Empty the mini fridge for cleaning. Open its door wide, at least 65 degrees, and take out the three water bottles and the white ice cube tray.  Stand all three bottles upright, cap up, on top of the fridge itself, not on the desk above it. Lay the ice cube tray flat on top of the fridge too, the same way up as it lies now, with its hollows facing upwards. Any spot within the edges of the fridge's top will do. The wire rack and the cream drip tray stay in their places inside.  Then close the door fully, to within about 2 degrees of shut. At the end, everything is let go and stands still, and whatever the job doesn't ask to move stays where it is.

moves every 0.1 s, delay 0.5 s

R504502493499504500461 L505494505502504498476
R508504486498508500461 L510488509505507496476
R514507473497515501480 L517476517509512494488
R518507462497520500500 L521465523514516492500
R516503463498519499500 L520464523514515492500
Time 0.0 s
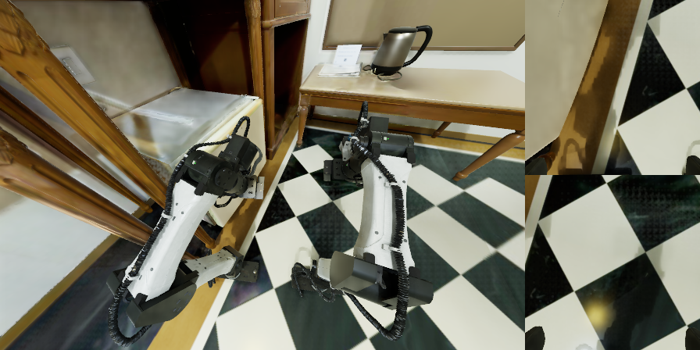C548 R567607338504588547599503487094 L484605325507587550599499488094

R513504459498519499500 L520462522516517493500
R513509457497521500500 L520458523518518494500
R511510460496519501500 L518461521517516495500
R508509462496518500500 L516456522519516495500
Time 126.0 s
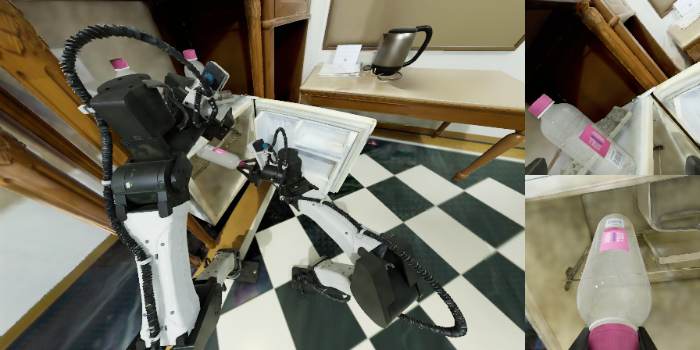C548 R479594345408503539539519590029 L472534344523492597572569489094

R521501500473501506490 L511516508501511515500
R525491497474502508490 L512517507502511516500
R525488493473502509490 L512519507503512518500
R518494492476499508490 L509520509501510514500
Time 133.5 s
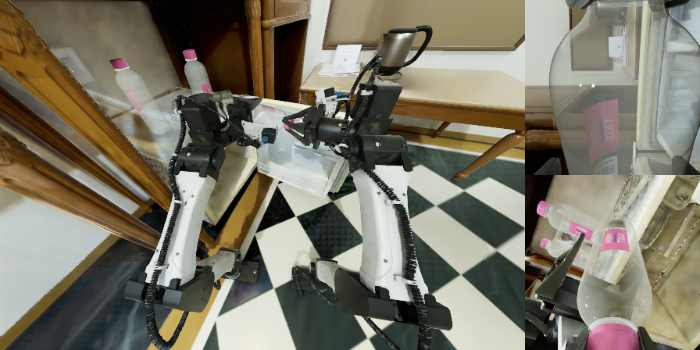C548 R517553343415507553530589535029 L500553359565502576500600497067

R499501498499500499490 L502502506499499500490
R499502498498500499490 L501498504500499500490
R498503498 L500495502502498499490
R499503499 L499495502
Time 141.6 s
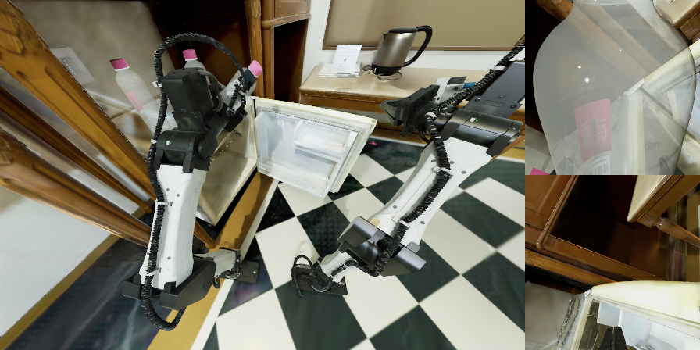C548 R588550357470511595543590503000 L480542362519505598566573484058

R535512528498511502500 L485490483503492488490
R536511534499510501500 L483490483503491487490
R535512529498510501500 L487489484504493488490
R534518530499510501500 L485489482504492487490
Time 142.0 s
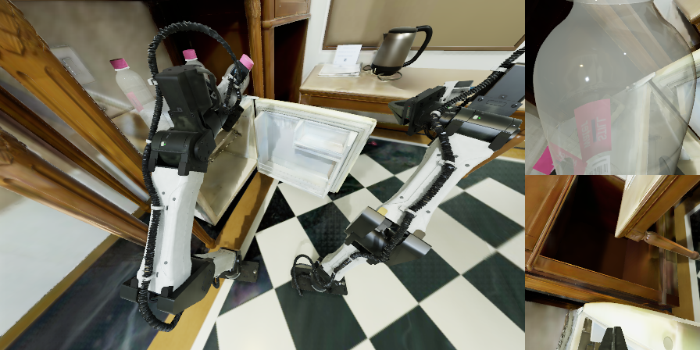C548 R598553363476513596539592497000 L476541360509504599575566490058

R531520532500509499500 L484489482505490486490
R529521535501507497500 L481489481505489486490
R527534535500505498500 L480490480505488486490
R526543533498505499500 L479490479505488486490
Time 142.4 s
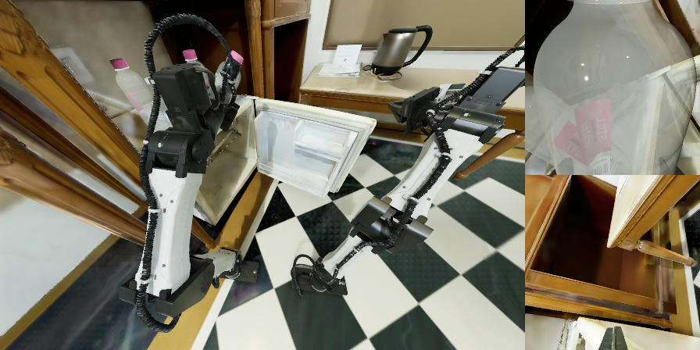C548 R603557372477514596537593495000 L471540359499505600580559498058

R522546528498505499500 L479491479505488486490
R520534522499505498500 L485493482505492488490
R517536519499505497500 L485495483505492488490
R515539518499505497500 L486497484504492488490
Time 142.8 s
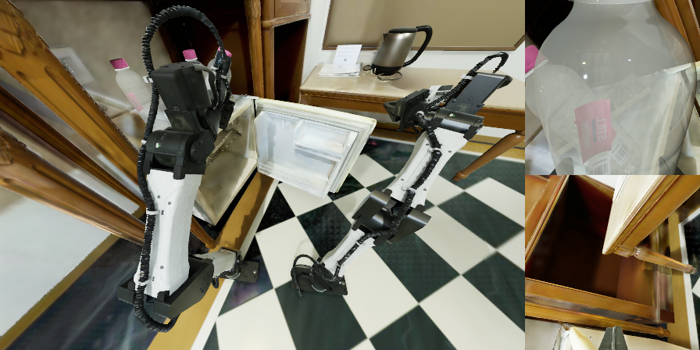C548 R606562381476513596538592497000 L466539357487504599585552510058

R512548518498504498500 L484497482505490488490
R511535514499504497500 L487497483504492490490
R508529510499504497500 L486497483505492489490
R507531507498504497500 L485497482506491487490
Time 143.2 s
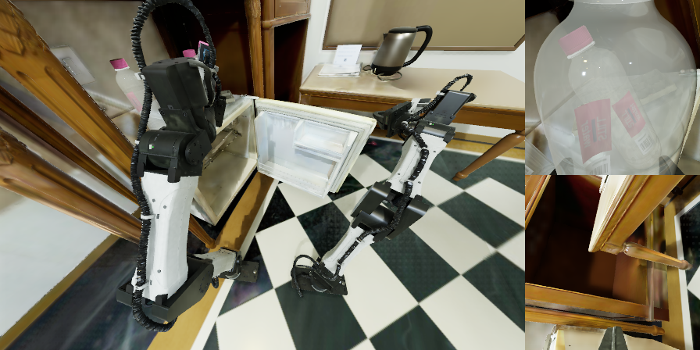C548 R607573388472515595537593496000 L460537354473502596587542523058

R506539507496504500500 L486497482507491487490
R507528504497505499500 L484496490510492485490
R510511502499506497500 L483496499512494482490
R512501500501506496500 L474499508513494483490
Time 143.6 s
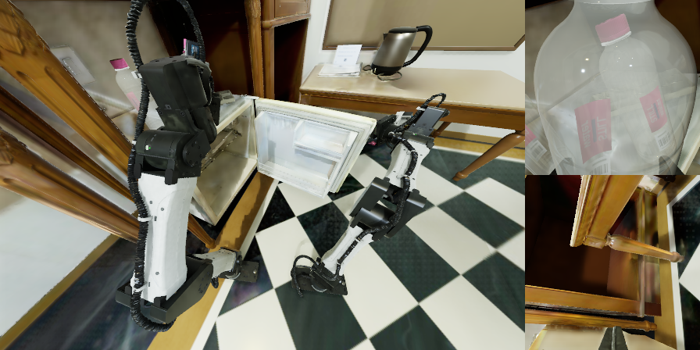C548 R606587393469518593535594494000 L456537351463502593587534535058

R513500499501507496500 L467502516513492485490
R513501499500507497500 L470505522512494488490
R513502499500507497500 L479517527507498491490
R512502499499507497500 L485525529504501494490
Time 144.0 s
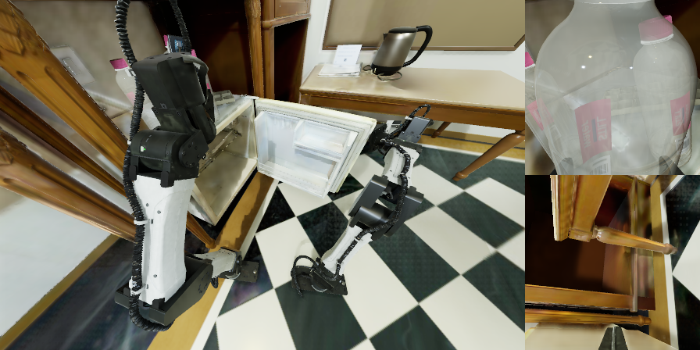C548 R604597395466521592533594491000 L452535347453501588586522546058

R512502499499507497500 L490525525502503496490
R512502499499507498500 L495523518502504497490
R512502499499507498500 L500517510503505498490
R512502499499507498500 L502513505504505498490
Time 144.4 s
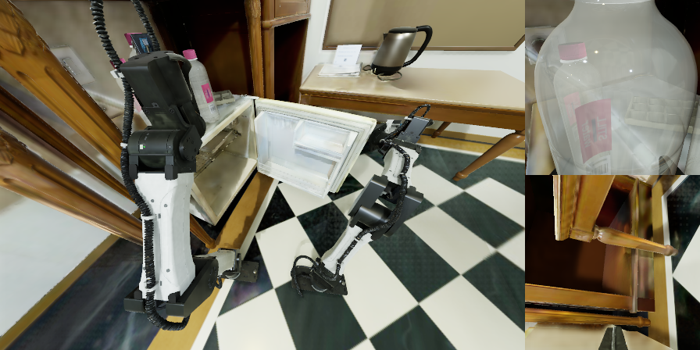C548 R604596395466520592534594492000 L439534347438497579578505562058

R512502499499507498500 L502510500505504498490
R512502499499507498500 L501509497504504498490
R513502499499507498500 L501511499502504499490
R512502499499506498500 L501514500500503499490
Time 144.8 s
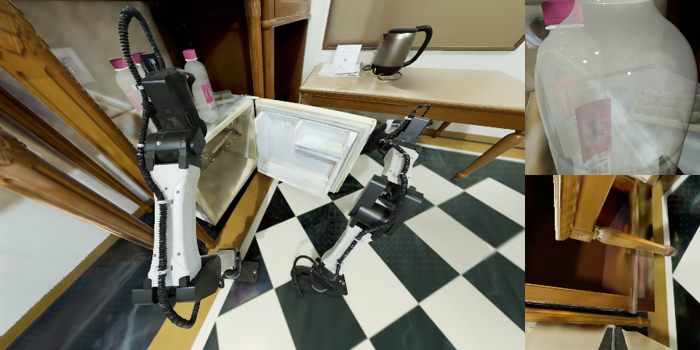C548 R604596395466520592534594492000 L434543353435501576576504565058

R510501498500505498500 L502517502499504499490
R508500498500504498500 L502520502497504499490
R508500498500504498500 L502520503497504499490
R508499498500504498500 L502520504496504499490
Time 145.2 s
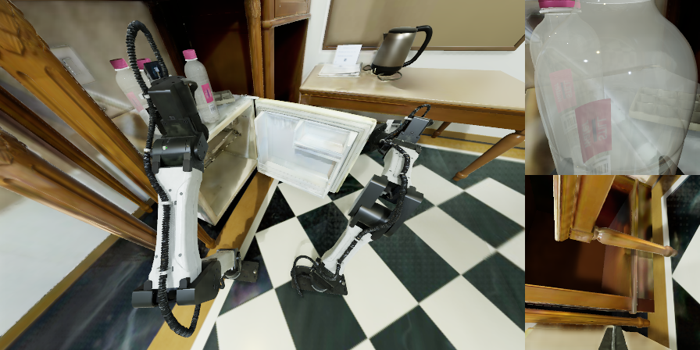C548 R604597395467520592534594492000 L433545354435499576576501565058

R508499498500504498500 L502520504495504499490
R508499498500504498500 L502520505495504499490
R507499497500504498500 L502520505494504499490
R507499497500504499500 L502520505494504499490
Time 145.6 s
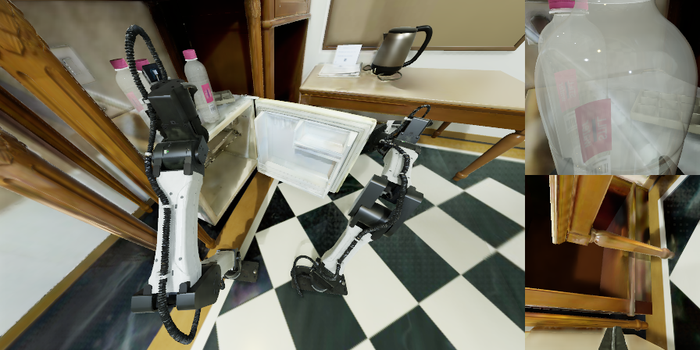C548 R605597396468521593534594491000 L433545353434497575575500566058

R506498497500503499500 L502520505494504499490
R505496497 L502520505494504499490
R505495497 L502520505494504499490
R505495498 L502519505494504499490
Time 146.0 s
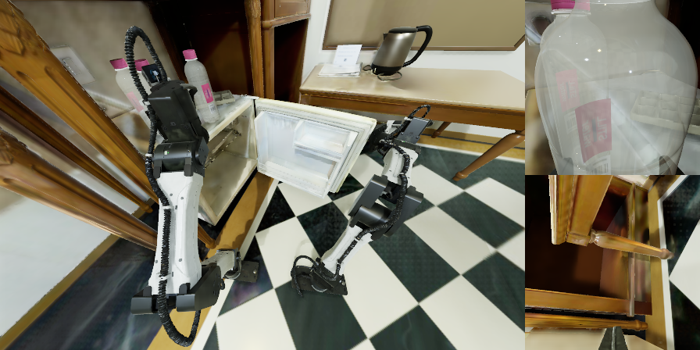C548 R605597396469521593534593491000 L433545353434496575575499566058

R505495498 L502519506494503499490
R504495498 L501519506493502499490
R505495498 L501519507493501499490
R505495497 L501519507492501499490
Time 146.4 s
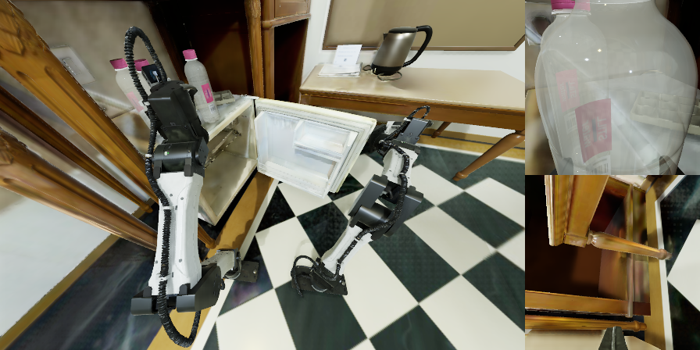C548 R605598396469521593534593490000 L433545353435496576576499565058

R505495497 L501519507492501499490
R504495498 L501519507492501499490
R504495498 L501519507492501499490
R505495498 L501519507492501499490
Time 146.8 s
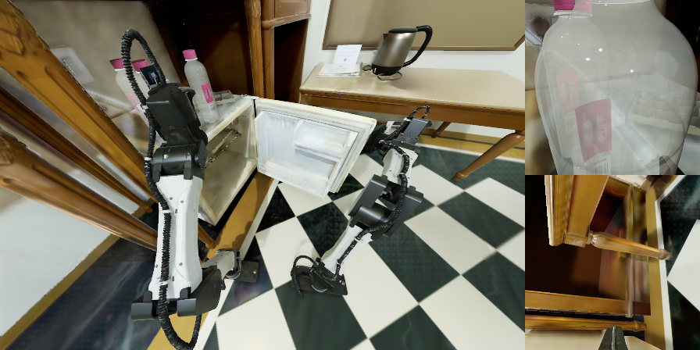C548 R605598396469521593534593490000 L433545352436495577577498564058

R505495497 L501519507493501499490
R505495497 L501519507493501499490
R505495497 L501518507493501499490
R505495497 L501518507492501499490
R504495498 L501518507492501499490
R504495498 L501518507492501499490
R504495498 L501518507492501499490
R501494492 L501516506493501499529
R498494487501501498500 L501513504495501499529
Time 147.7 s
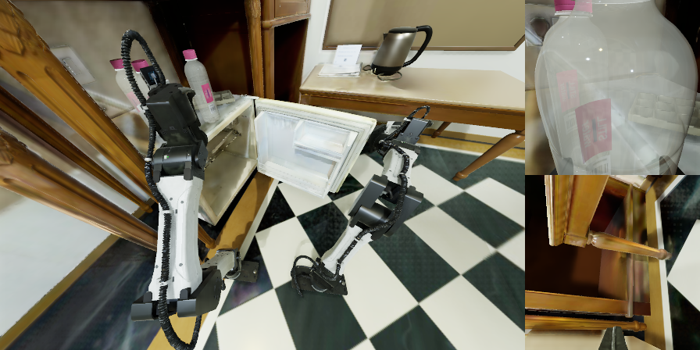C548 R605598396470521593534593490000 L433545352436494577577497564058

R489494476501499498500 L500507500497499500525
R482490467502497497500 L499492494503497501500
R476489460502495497500 L503486485505495501500
R474487457502493497500 L505485477504493501500
R473490458501491498500 L508484471504492502500
R470493458500491500500 L510483466504491501509
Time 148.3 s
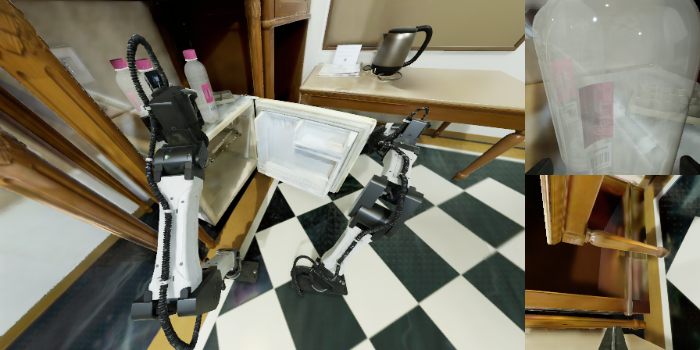C548 R604600394469522592533594488000 L434548353436499577577500564086

R469498457499491502500 L511482464503491501509
R469500456498491503500 L512484465501492501505
R475498465499492502500 L506484469501492501500
R475499465499493503500 L508479475501492501500
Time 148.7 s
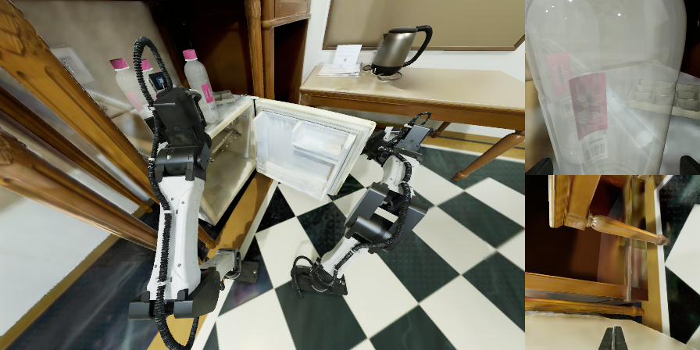C548 R598598384467523592536593490000 L436549352436500577577501564086

R472502463499493503500 L513475481501492501500
R469503458498493505500 L521471488500493501500
R474500466499493504500 L514478491499493501500
R473499467500494504500 L517484497498494501500
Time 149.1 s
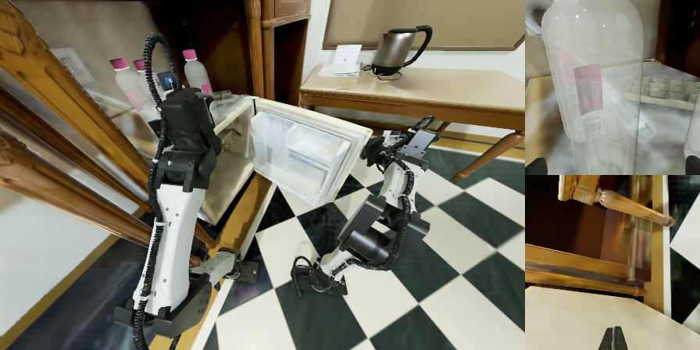C548 R590596373461523589539592493000 L443548346435500576576501565094

R471502466499495505500 L523486499498497501500
R467505462498496506500 L532481500500500500500
R475501471498497505500 L519482495
R472499472498497505500 L507487492502497499500
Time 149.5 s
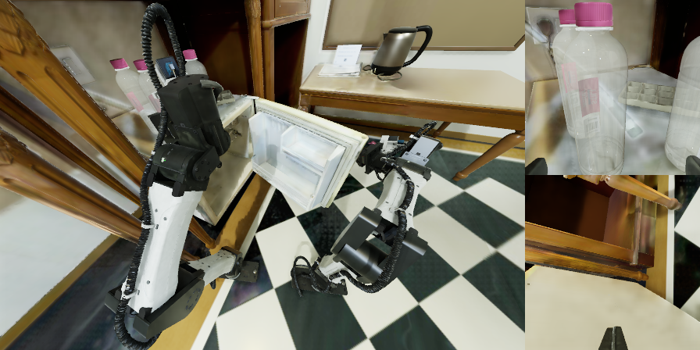C548 R583596363457523587539592495000 L450540342435499576576499565094

R468501472498497506500 L501491492502496499500
R462505469497497507500 L504491494502498499500
R457503469497498506500 L503491495
R455502472496498506500 L500492496
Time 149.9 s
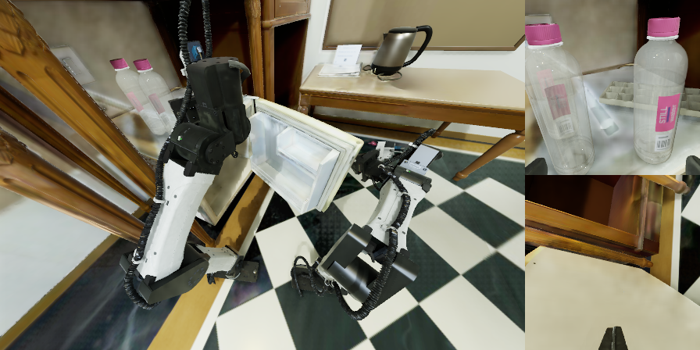C548 R575596354455522586539592497000 L461537346438500579578504562094

R458503476494499507500 L498493495502498499500
R461506479494501506500 L497493494502498499500
R463509481493503506500 L497493494502498499500
R466511484493504505500 L497493494502498499500
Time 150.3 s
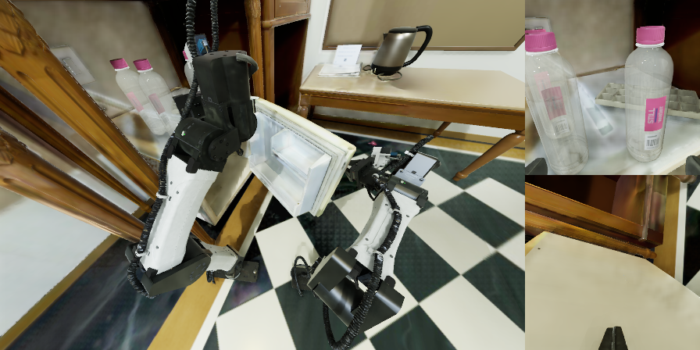C548 R567595346454522586541591499000 L464536346438500579579503562094

R467509490495505502500 L497494494502498499500
R468510495496506500500 L497494495502498499500
R469510501496506500500 L497494495
R471508505497507500500 L498494495
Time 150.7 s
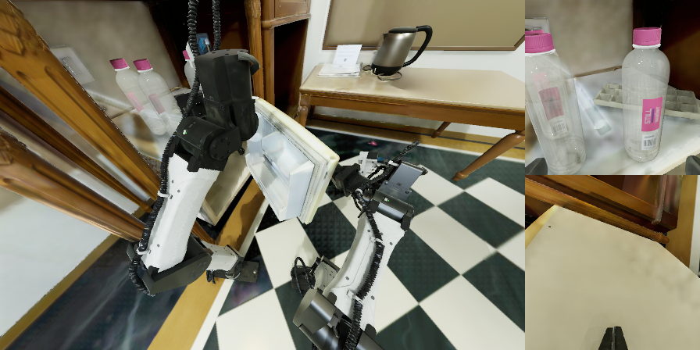C548 R552594337451521585541591501000 L464536346438500579579503562094

R475503506499509501500 L498494495
R477499505501511503500 L497494495
R480494503503512506500 L497494495
R480489500505511508500 L497494495
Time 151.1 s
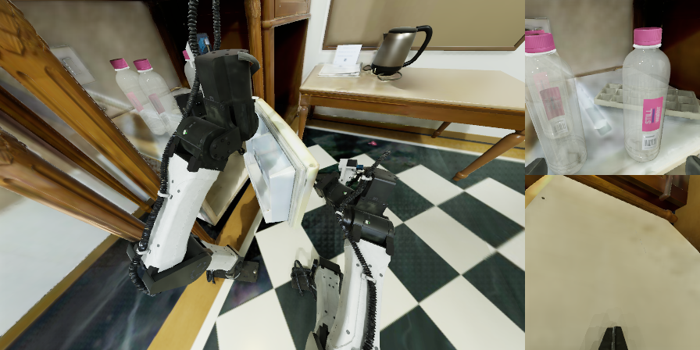C548 R536596332447523582542591501000 L464536346438500579579503562094

R479484502507509510500 L497494495
R477480505507507511500 L497494495
R480478509507506510500 L498494496
R478481511506505509500 L498494496
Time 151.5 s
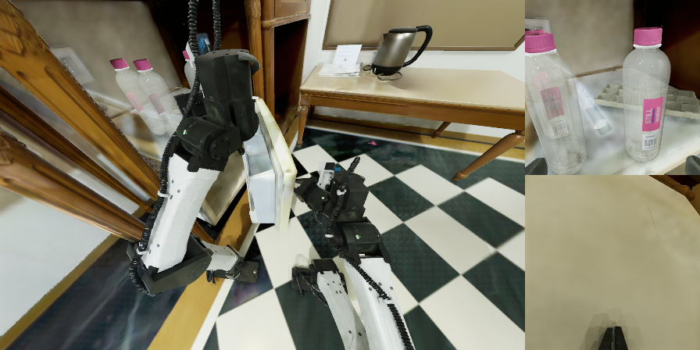C548 R520598328442523578543590504000 L464536346438500579578503562094

R472490515504504507500 L498495497
R464496516502501506500 L499497498
R472497514501502505500 L499497499
R472497511501501505500 L500498499
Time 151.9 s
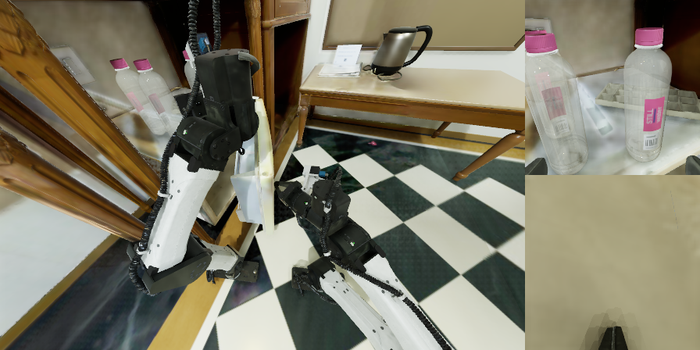C548 R508595325438516577537592510000 L464535346438500578578503562094

R470496507501499506500 L500498499
R462495504502496506500 L500498499
R471496505501498505500 L500498500
R469494508502497505500 L500498500
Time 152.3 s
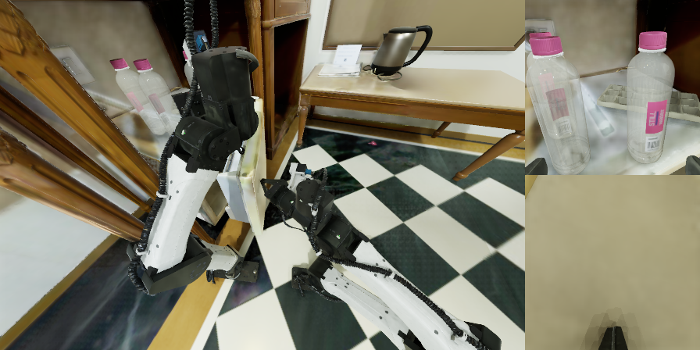C548 R497593326435511575533593515000 L463535345437499578578502563094

R466494512501497505500 L500498500
R470490512502498506500 L500498500
R468489513502497506500 L500498500
R466485513502496506500
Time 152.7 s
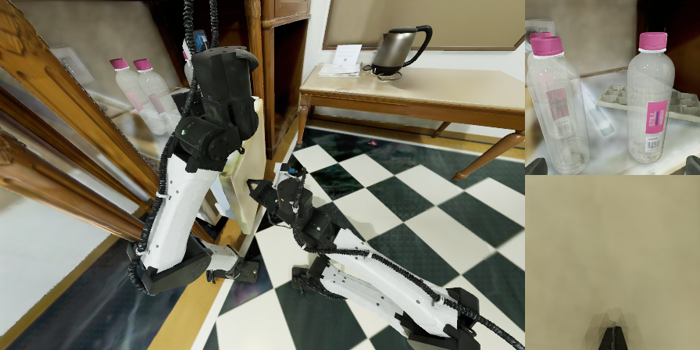C548 R486594327430510571531593517000 L463535345437499578578502563094

R466481514503496507500
R467480513503496507500
R471481512503496507500
R473482511503496506500
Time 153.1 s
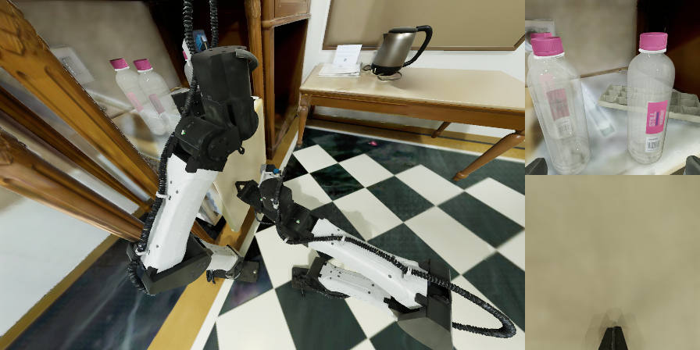C548 R475600329427513567533593517000 L463534345437499578578502563094

R479483509502497506500
R483484507502498505500
R489485504502499505500
R491484503502499505500
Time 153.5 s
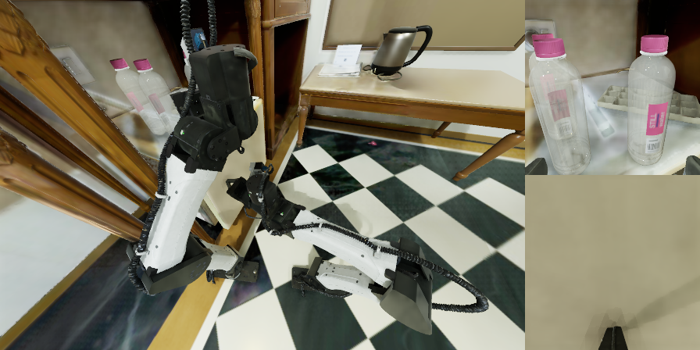C548 R466601333425513565532593518000 L463534345437499578578501563094

R491484503502499505500
R491484503502499505500
R499484500502499505540
R505484496502499505540
